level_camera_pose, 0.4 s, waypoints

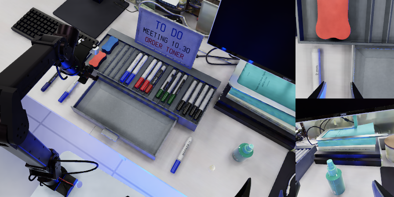R 305 702 79, 30 8 95, 94 17 -31, 88. L -228 778 464, 12 97 22, 87 1 -49, 29. Camera 867, 0 90 43, 100 0 0
R576676270530508595594517469088 L443695366512597522587501451029

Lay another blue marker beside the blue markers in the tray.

R576676270530507595594517469088 L425698361513597522586500449029
